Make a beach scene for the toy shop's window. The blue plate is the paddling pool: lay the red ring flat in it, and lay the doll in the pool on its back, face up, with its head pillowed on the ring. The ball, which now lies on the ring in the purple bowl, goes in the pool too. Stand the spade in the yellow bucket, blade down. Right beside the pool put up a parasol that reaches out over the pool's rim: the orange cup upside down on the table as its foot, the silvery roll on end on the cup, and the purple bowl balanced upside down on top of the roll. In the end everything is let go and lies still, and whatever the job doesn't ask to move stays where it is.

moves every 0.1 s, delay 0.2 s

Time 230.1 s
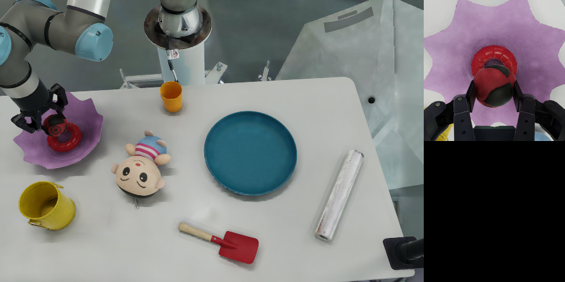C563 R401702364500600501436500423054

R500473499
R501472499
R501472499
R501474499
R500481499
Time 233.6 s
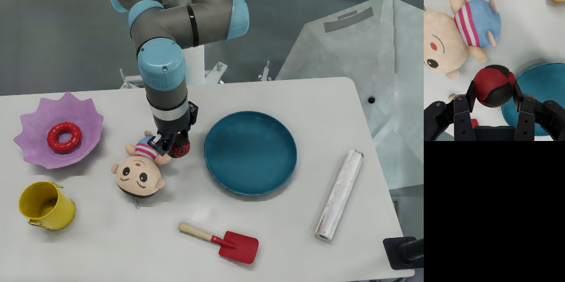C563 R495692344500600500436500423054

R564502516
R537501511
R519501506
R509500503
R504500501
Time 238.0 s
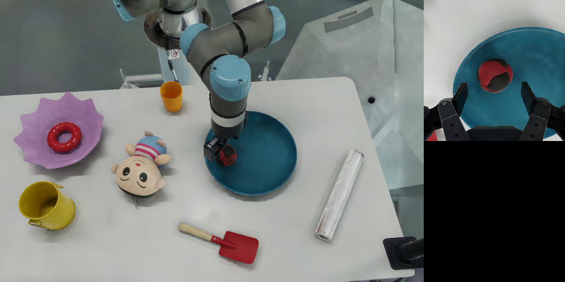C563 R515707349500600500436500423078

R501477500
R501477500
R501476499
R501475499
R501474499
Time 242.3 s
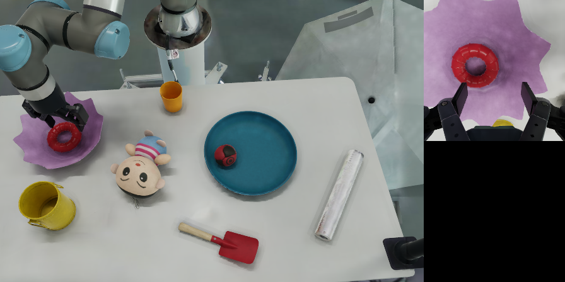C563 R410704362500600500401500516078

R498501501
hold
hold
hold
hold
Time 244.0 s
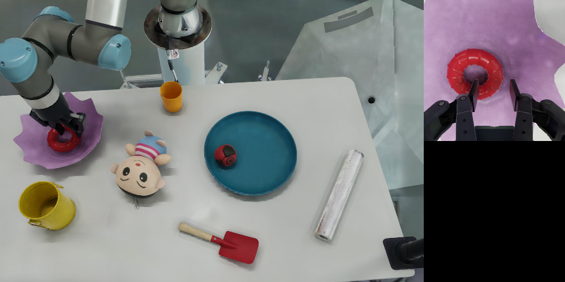C563 R409715362500600500401500516048

R501519501
R501516501
R501513500
R501509500500500500460
R501506500500500500460
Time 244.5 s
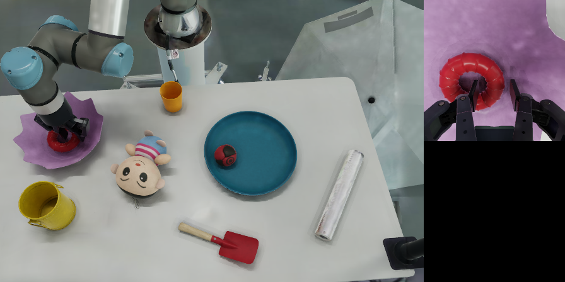C563 R409720362500600500401500516048

R501504500500500500460
R501503500
R501502500500500500462
R501502501500500500471
R501495501500500500471
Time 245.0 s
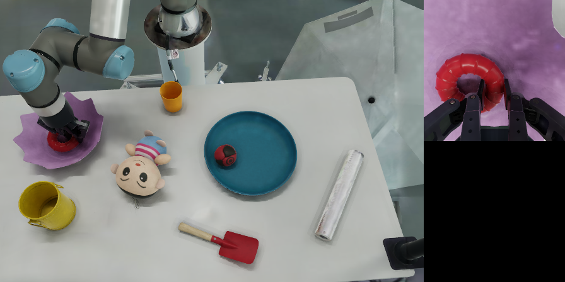C563 R409721362500600499401500516030

R501489501500500500471
R501483501
R500478501
R500474499
R500479499
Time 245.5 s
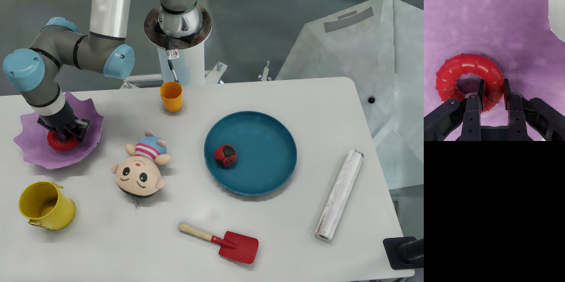C563 R410719363500600500401500516030

R500479499
R500478499
R500476499
R500474499
R500473499
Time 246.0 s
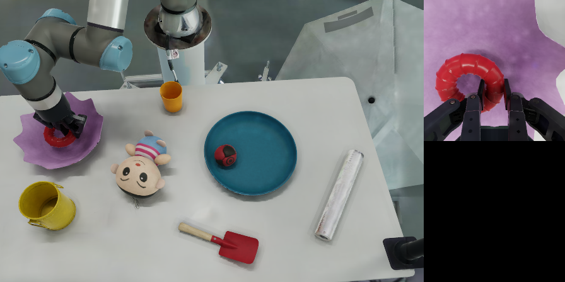C563 R410713363500600500401500516030

R500473500
R500472500
R500475500
R500475499
R500475499
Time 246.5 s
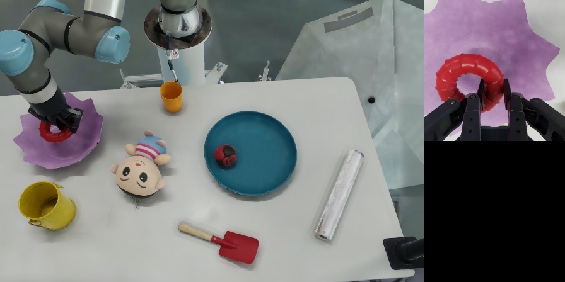C563 R410705363500600500401500516030

R500474499
R500473499
R500472500
R500472500
R500472500
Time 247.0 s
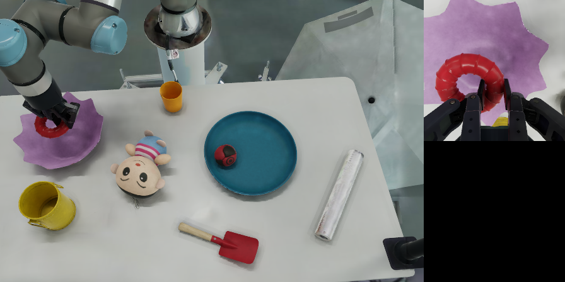C563 R410698363500600500401500516030

R500474500
R500481500
R500486500
R500491500
R500494499
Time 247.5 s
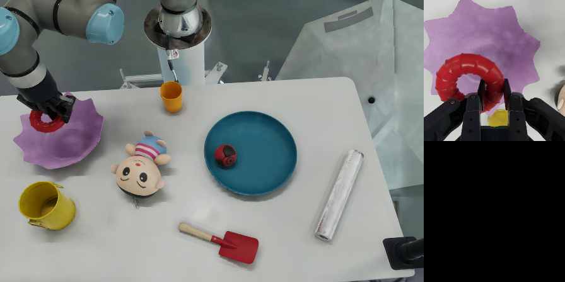C563 R410693363500600500401500516030

R500496499
R500497499
R500497500
R500498500
hold
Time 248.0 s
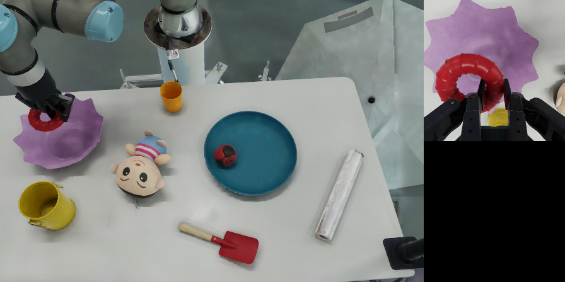C563 R410692363500600500401500516030

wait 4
R505501496500499500490
R522501485500494500490
R547502470500488500490
R579503454500480500490
R613505442501472500490
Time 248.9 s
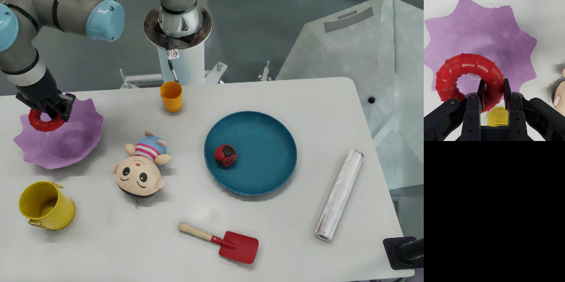C563 R412691361500600499401500514030

R597504452501476500490
R622505451501471500490
R646506455500467500490
R622505466500473500490
R646506471500468500490
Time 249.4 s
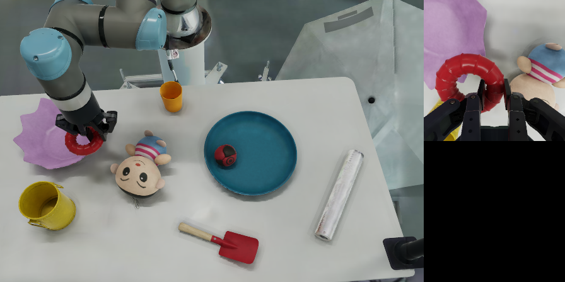C563 R448692344500600500401500484029

R609505482500476500490
R634505489500471500490
R602504494500478500490
R628505502500472500490
R645506512500469500490
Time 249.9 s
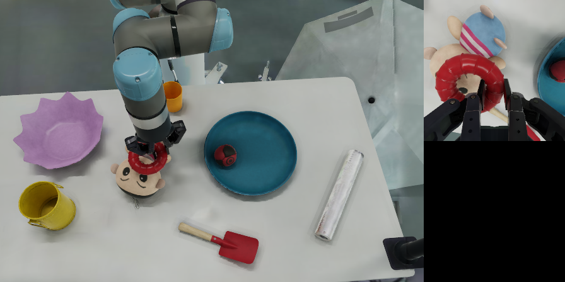C563 R483693338500600499409500459029

R619505513500474500490
R627506522500473500490
R621505529500474500490
R612505532500476500490
R590504529500480500490
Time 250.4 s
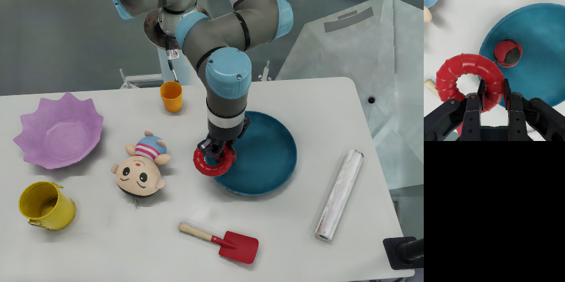C563 R524695342500600499426500433029

R561504521501486500490
R536503513501492500490
R519502507501496500490
R509502504
R504501502
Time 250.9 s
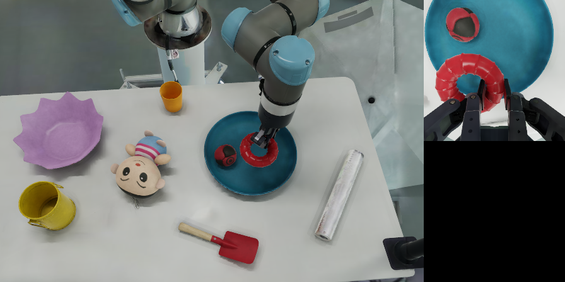C563 R542695348500600500436500423029

R502501501
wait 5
R499506499
R499512499
R499518499
R499522500
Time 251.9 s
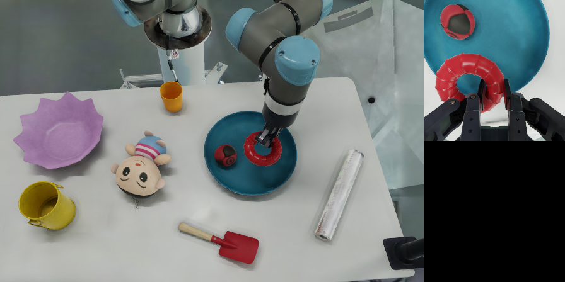C563 R543697348500600500436500423029

R499524500
R499523500
R499524500
R499524500
R499524500
